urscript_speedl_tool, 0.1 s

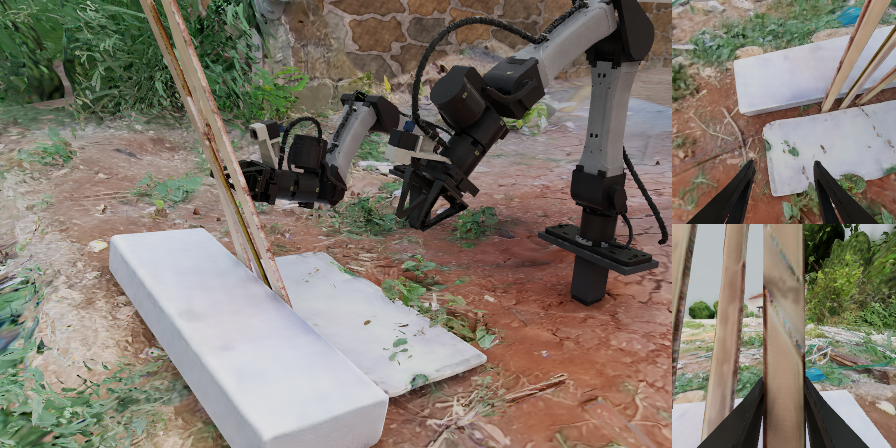R -201 264 1015, -80 -27 -54, -56 -1 83, 39. L 117 284 848, -61 75 -26, -39 0 92, 61. Camera 550, 0 33 94, 100 0 0

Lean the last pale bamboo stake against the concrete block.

speedl(in_tool([0.000, 0.000, 0.000, 0.00, 0.00, 0.00]), a=5) # right
rq_move(255) # right
speedl(in_tool([0.000, 0.000, 0.000, 0.00, 0.00, 0.00]), a=5) # left
rq_move(86) # left
